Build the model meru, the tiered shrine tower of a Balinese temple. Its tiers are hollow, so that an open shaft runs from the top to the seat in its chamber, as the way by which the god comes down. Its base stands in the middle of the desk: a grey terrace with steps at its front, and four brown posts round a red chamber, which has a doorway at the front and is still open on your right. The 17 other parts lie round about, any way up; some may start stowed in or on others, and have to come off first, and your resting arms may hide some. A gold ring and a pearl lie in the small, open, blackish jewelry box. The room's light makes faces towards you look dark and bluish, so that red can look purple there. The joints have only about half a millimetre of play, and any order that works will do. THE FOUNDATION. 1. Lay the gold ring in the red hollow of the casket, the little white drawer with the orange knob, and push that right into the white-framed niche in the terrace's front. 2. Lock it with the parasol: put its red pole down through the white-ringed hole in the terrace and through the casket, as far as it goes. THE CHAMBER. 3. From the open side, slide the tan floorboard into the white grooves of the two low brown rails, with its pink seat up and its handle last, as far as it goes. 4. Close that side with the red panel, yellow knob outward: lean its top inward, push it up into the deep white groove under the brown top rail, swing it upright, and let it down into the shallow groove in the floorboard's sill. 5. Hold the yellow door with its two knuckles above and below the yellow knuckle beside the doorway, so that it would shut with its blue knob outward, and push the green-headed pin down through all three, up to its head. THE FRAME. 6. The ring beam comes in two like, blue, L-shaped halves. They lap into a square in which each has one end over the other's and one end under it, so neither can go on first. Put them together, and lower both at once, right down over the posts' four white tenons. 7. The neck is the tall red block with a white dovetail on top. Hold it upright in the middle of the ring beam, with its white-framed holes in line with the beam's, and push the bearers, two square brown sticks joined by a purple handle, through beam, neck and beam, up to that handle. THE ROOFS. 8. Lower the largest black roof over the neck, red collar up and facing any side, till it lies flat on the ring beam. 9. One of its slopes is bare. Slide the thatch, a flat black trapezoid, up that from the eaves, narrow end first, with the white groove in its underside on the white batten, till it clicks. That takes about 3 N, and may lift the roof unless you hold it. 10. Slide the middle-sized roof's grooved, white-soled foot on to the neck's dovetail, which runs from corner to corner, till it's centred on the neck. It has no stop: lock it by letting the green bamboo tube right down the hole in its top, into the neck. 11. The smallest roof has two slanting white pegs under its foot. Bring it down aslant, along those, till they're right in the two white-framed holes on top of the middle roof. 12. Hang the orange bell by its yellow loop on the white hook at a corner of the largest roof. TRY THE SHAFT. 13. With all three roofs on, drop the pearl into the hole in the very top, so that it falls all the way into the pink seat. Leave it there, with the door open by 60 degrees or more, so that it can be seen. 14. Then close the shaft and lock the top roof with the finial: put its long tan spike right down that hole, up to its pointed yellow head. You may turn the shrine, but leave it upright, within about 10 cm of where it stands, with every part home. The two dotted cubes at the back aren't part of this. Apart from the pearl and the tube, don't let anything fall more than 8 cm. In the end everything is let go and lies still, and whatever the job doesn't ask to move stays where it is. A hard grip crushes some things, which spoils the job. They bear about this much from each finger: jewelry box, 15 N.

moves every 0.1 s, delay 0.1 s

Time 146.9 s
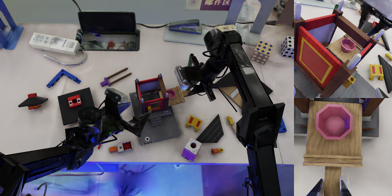C562 R530706367453587486472500596017 L491694346570533563571463440088

R498498499
R498498499
R499498500
hold
